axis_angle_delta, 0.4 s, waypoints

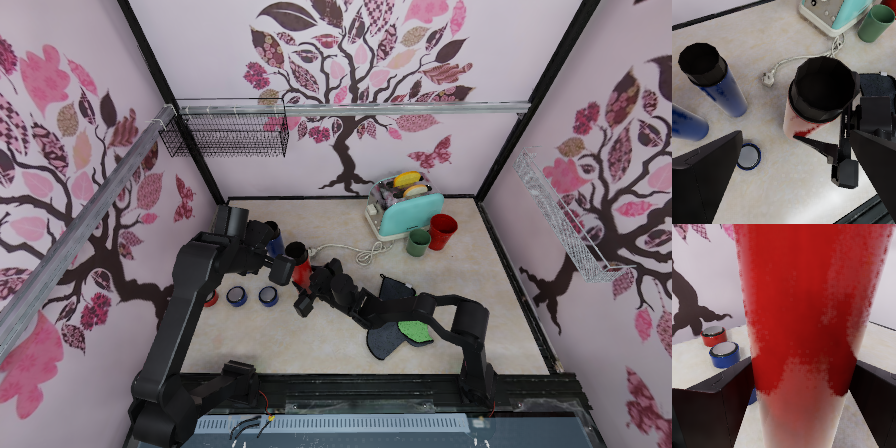R 286 161 146, 59 78 -19, 80 -60 0, 59. L 254 215 296, 50 -32 -81, -46 -89 7, 81. Camera -113 51 881, 63 0 -77, -1 -100 -1

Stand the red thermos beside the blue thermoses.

right rotation: -0.91 0.42 -0.01 0.1; gripper: 4.4
left position: 1.4 -3.9 1.5; rotation: 0.08 -0.44 -0.89 10.1; gripper: 8.6
